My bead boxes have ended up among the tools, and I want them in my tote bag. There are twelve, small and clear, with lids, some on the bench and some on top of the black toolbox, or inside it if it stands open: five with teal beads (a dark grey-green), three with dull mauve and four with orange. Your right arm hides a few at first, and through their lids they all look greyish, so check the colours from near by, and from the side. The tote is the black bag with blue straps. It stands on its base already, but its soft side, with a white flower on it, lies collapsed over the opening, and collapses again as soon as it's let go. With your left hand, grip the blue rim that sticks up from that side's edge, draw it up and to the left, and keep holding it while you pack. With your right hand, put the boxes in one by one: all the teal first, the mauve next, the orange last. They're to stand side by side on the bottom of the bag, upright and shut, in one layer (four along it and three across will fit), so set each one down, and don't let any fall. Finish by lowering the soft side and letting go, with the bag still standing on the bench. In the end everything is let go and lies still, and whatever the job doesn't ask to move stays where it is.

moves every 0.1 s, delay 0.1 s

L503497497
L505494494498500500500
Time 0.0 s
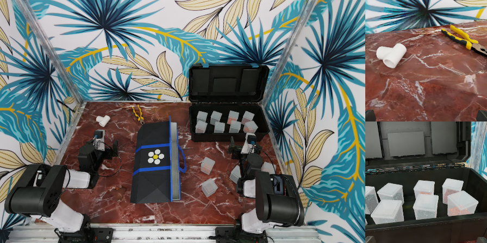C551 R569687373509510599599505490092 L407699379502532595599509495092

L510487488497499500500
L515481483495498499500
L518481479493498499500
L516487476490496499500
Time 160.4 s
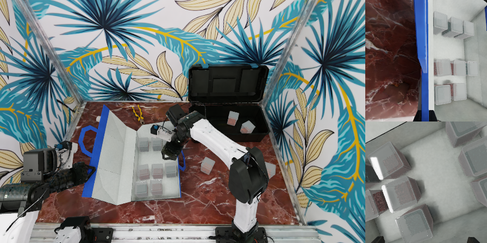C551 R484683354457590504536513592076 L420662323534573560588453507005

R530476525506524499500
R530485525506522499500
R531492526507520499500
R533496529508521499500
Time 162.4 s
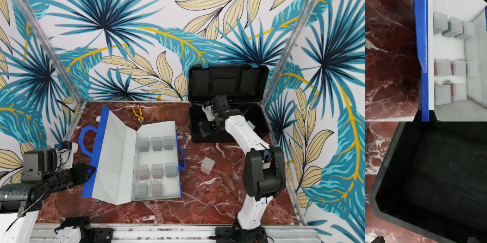C551 R532689388481588544593503535076 L420662323534573560588453507005

R531495532508517498500
R531491535509519499500
R534492538509520499500
R539495541509523498500
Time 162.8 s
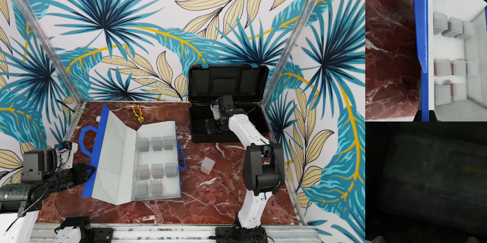C551 R541693394488588546598502522076 L420662323534573560588453507005

R539495539508523498500
R535493537508522497500
R526490530508517498500
R523490526508515497500
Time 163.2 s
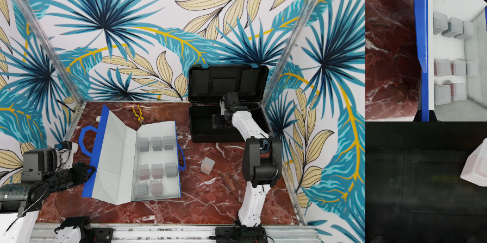C551 R551695402497587549600501504076 L420662323534573560588453507005

R521490523508514497500
R521490524508513497500
R521490523507513497500
R519489521507512498500
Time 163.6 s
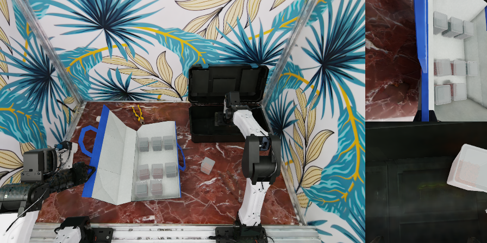C551 R554696405502586550600501495076 L420662323534573560588453507005

R517489520507511498500
R515489518506510497500
R515490518506509497500
R515490518506509497500
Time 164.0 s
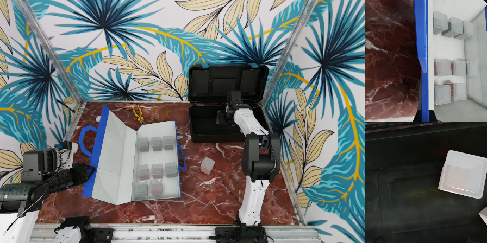C551 R558697408505586551599501488076 L420662323534573560588453507005

R514490515506508497500
R512489514506507497500
R509488513506506497500
R508488513506506497500
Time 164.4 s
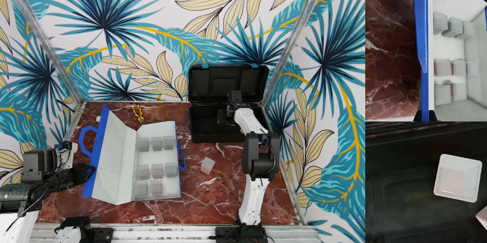C551 R559697409507586551599501485076 L420662323534573560588453507005

R508488513506505497500
R508488513506505497500
R506489511505504498500
R504493507503503498500
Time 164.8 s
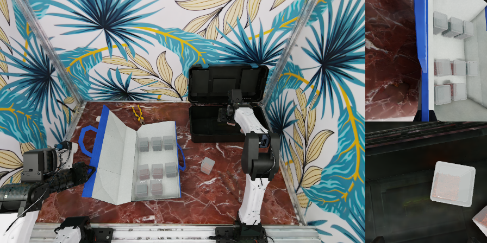C551 R561696411509584553598500483076 L420662323534573560588453507005

R502498503
hold
hold
R499501499
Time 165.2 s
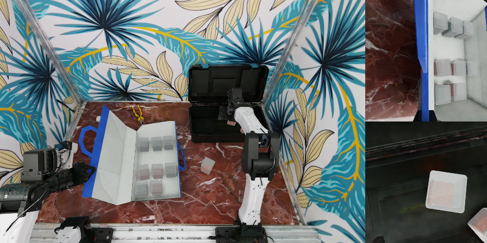C551 R562694412512583555598499480076 L420662323534573560588453507005

R498501499
R498501499
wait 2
R503501502500502501500
R507501505500504501500
R514501511501508501500
R522501515501512500500
R523500512501512500500
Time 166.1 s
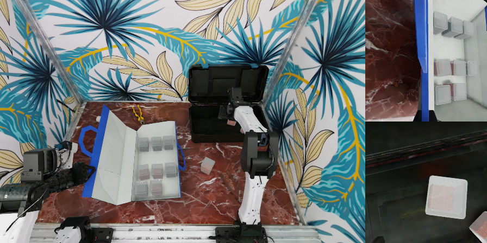C551 R562695414513582555598500478076 L420662323534573560588453507005

R521501506500511500500
R514504503500507500500
R509505504500504500500
R507513506
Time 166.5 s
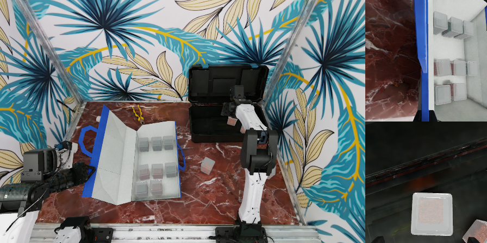C551 R568695419518581556595500468076 L420662323534573560588453507005

R507518508
R508521510
R508522510
R507520509
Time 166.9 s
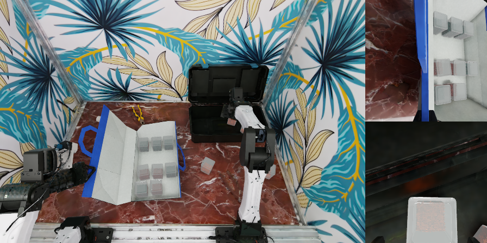C551 R568701420519582554595500468076 L420662323534573560588453507005

R507518508
R506516505500501499500
R505515503
R505512501
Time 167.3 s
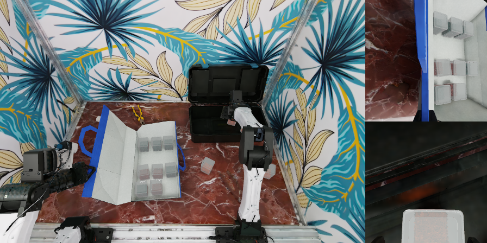C551 R569707423519582555594500467076 L420662323534573560588453507005

R505507500
R505503500500501499490
R505502500500501499490
R505503499500501499495
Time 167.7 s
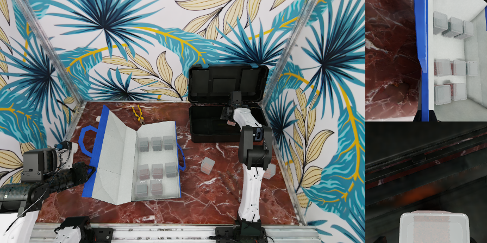C551 R570709423519582554594500467069 L420662323534573560588453507005

R504503499
R504503499
R504504498
R503504497499500500474
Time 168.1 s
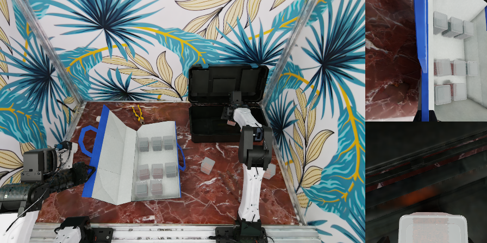C551 R570708424520581555594500467067 L420662323534573560588453507005

R502504497498500500474
R500504497498500500486
R499504497498499500491
R499503497498499500491
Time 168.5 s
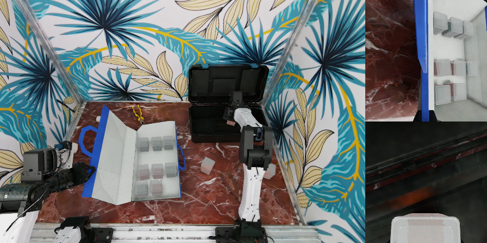C551 R571709424520581555594500466050 L420662323534573560588453507005

R499503497498500500491
R498494496
R498484495
R497470494498493500490
R495456493499486500490
R495457495501487501490
R496458498503490501490
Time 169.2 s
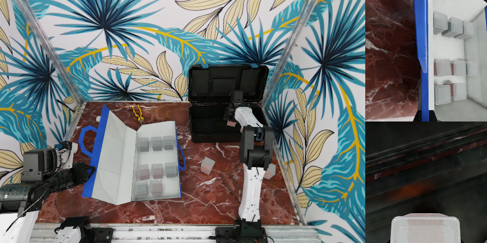C551 R571708421518584551596498471050 L420662323534573560588453507005

R495458503506494501490
R495458507508496501490
R495458508509497501490
R495458508509497501490
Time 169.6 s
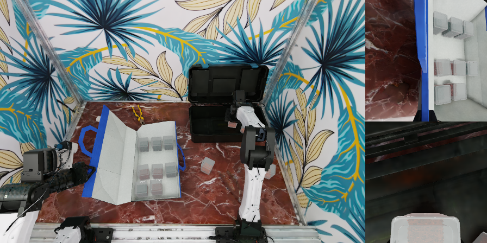C551 R571708419516586549597497475050 L420662323534573560588453507005

R496461509509498501490
R498469508507499500490
R499486505504500500490
R499502501
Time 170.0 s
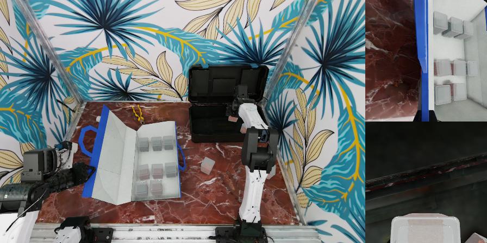C551 R570696422514581556597500477050 L420662323534573560588453507005

R499511498
R499511498
R500510498
R500510498
R500510498
R500509499
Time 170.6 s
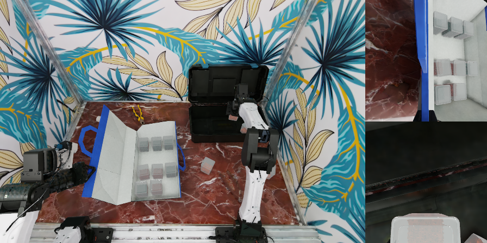C551 R570696422514581557597500477050 L420662323534573560588453507005

R500507500
R500504501
R500504501
R500504501
R500504501
R500504501
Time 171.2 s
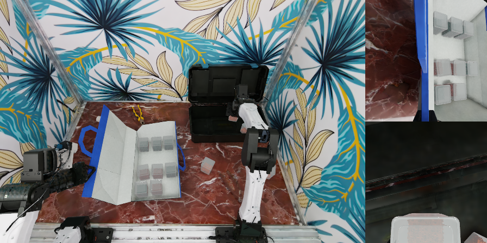C551 R570696421514582556597499477050 L420662323534573560588453507005

R500504501
R500503500
hold
hold
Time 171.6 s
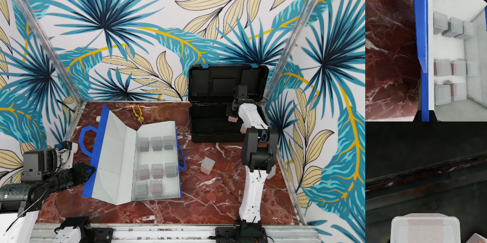C551 R570698422514582556597499477050 L420662323534573560588453507005

R495490497500491500490
R490481494500483500490
R481474489500476500490
R476466483501472500490
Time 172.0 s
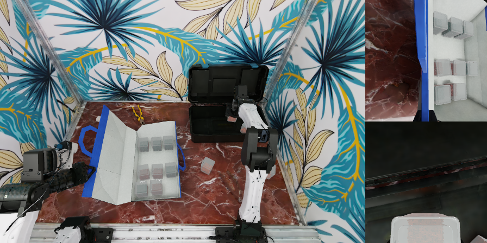C551 R568698422509582556599500484050 L420662323534573560588453507005

R469459478502471499490
R464454475503471499490
R467458478503476499490
R463465476502478500490
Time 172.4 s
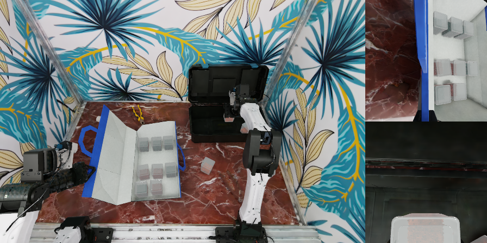C551 R562692417495583556600500507050 L420662323534573560588453507005

R457472473501479500490
R452475470500478500490
R463475476501483500490
R464472477502484500490
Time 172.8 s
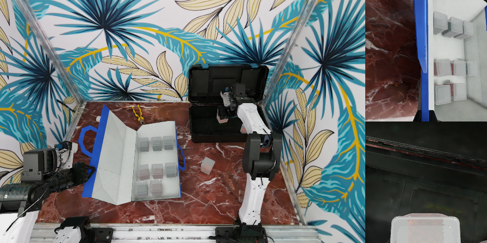C551 R551688412485583554597501525050 L420662323534573560588453507005

R464473475503484500490
R459473471502483500490
R464474474502485501490
R463473475502485501490
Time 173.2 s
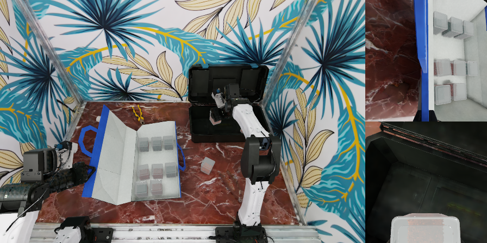C551 R540685407478583552592501538050 L420662323534573560588453507005

R464474473502484501490
R459475469501483501490
R465477472501485501490
R464476472502485501490
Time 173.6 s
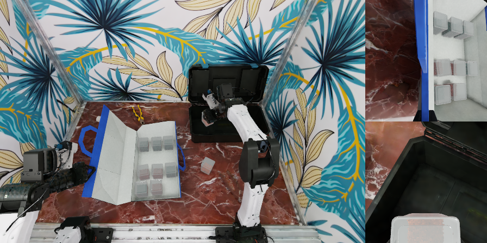C551 R530682402471582549587501550050 L420662323534573560588453507005

R465476471502485501490
R460475469501483500490
R467476472501485501490
R466475472501485501490
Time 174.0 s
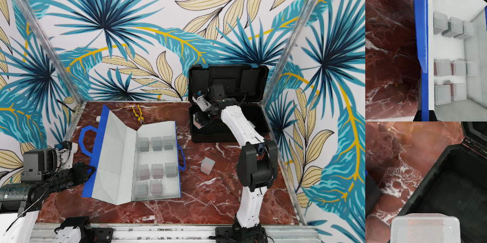C551 R519680396465582545580501560050 L420662323534573560588453507005

R466471473503485501490
R461466471504483502490
R466465475504485502490
R466463475504485503490
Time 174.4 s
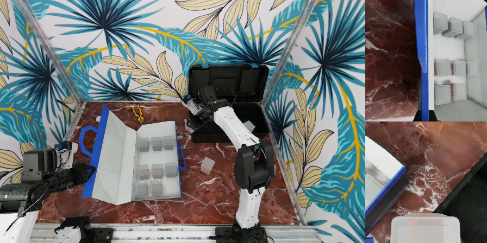C551 R508679390460583538571502570050 L420662323534573560588453507005

R467464475504485503490
R462465471504483502490
R468469474503485502490
R467471473502485502490
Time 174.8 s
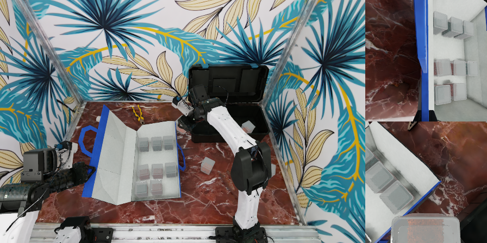C551 R498674385455582535562501579050 L420662323534573560588453507005

R467473473502485502490
R462475471501483502490
R468481474500485501490
R468486474499485501490
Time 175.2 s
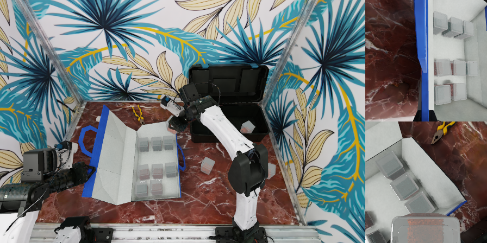C551 R487668379449580531551499586050 L420662323534573560588453507005

R468490473498484500490
R462489471498483500490
R468489474499485500490
R469494472498483500490
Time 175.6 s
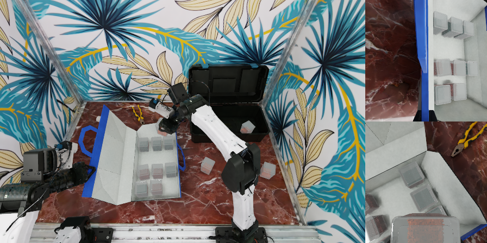C551 R476666374446580525539499592050 L420662323534573560588453507005

R469499472498482499490
R466501472498480500490
R466512470498478500490
R470520470498477499490
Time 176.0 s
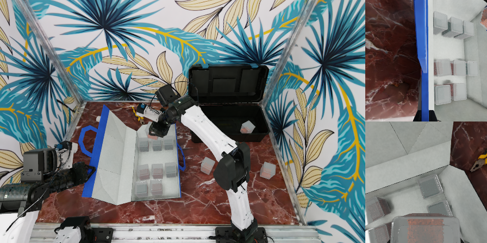C551 R466667369443581516525499597050 L420662323534573560588453507005

R475522474498478500490
R482524480498481500490
R488522485498484501490
R492518488499487501490
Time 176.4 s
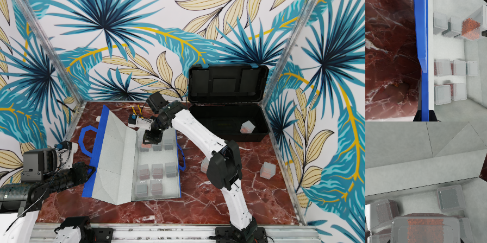C551 R459675364443582505508500600050 L420662323534573560588453507005

R494515489499489501490
R494513490499490502490
R494511490499491502490
R495510490498492502490
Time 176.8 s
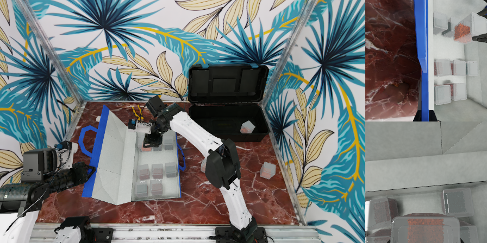C551 R458681363443582501501500600050 L420662323534573560588453507005

R495508491498492502490
R495508490498493501490
R496509490498493501490
R497507490498494501490
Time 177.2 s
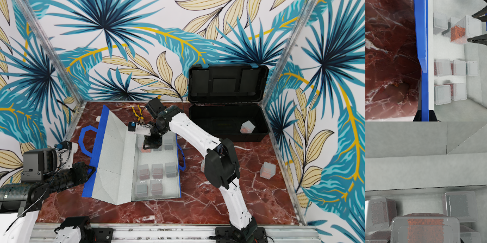C551 R457683363443582499498500600050 L420662323534573560588453507005

R497504490497494501490
R497501490498495501490
R497500490498495501490
R497498491498496501490
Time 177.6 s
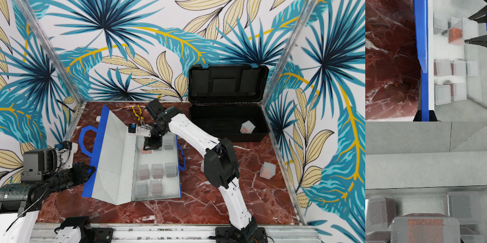C551 R457685363443582498496500600050 L420662323534573560588453507005

R497498491498496501490
R498498491498497501490
R499499492498497501490
R500499494
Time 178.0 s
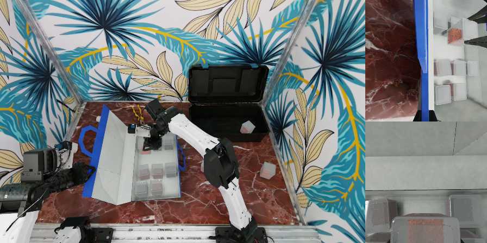C551 R456685362442582496494500600050 L420662323534573560588453507005

R502500496
R502500498
hold
hold
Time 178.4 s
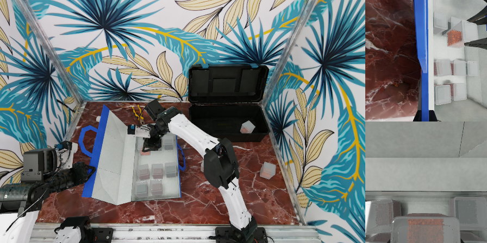C551 R456685361442581494492501600050 L420662323534573560588453507005

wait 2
R497502502
R492506504502501502490
R488514504
R483521504
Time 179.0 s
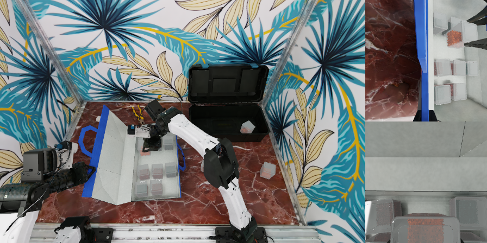C551 R456686360442581494492501600050 L420662323534573560588453507005

R483526505
R484530506
R490532507
R493532507
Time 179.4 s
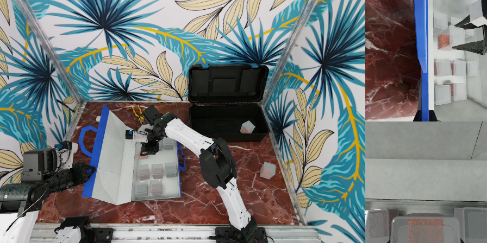C551 R452693359442581493490502600050 L420662323534573560588453507005

R495527508502502501490
R495524508
R495520508502502501490
R497518506
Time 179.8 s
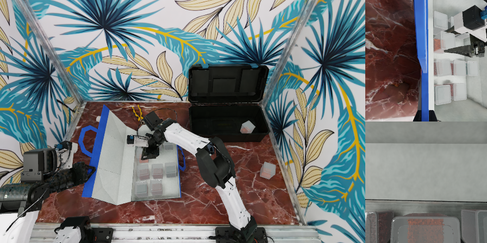C551 R452702359442581493491502600050 L420662323534573560588453507005

R497514506501502500490
R498511505
R498508506
R498507505
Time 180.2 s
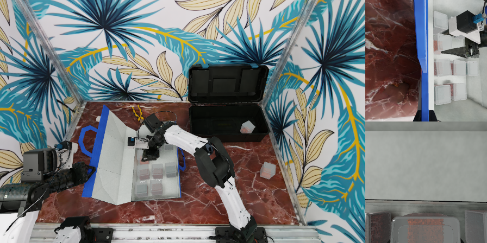C551 R452705359442581493491502600050 L420662323534573560588453507005

R498506505501502500508
R499506505
R498505505
R498505505
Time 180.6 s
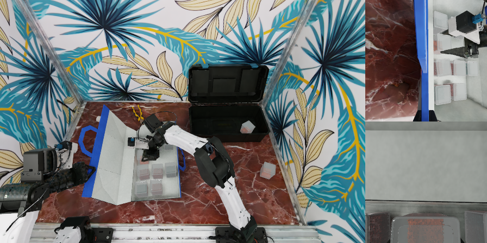C551 R452705359442581493491502600051 L420662323534573560588453507005

R499505504
R500504503500502499514
R501502503501501499511
R501502502501501499505
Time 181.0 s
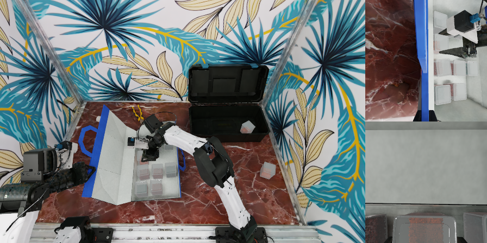C551 R451706360442581493492502600059 L420662323534573560588453507005

R501502501
R502502501
R502502500
R501502500
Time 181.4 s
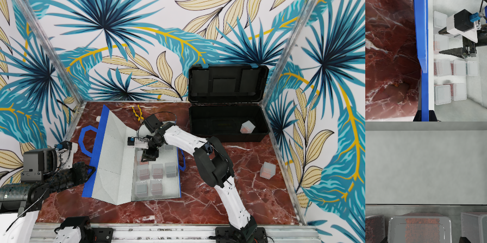C551 R451706360442581495492501600061 L420662323534573560588453507005

R503492499
R505481499
R512459502499502498500
R518436507499505498500
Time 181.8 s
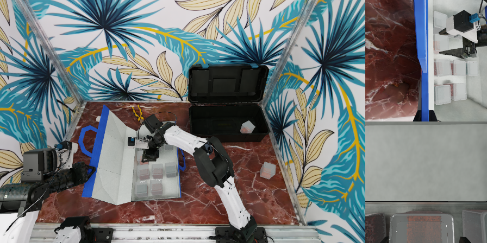C551 R452706360443582494493502600061 L420662323534573560588453507005

R532424514499510497500
R547424516498514495500
R545444510498512495500
R545458507498512495500
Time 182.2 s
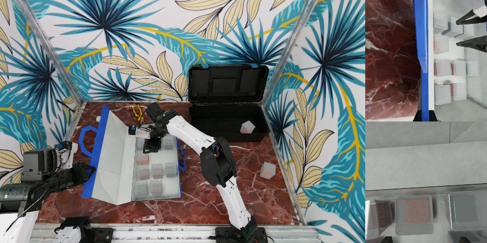C551 R456692364445583497499503600061 L420662323534573560588453507005

R544469504497511495500
R546471505497511495500
R539471505499509497500
R543472509501511498515
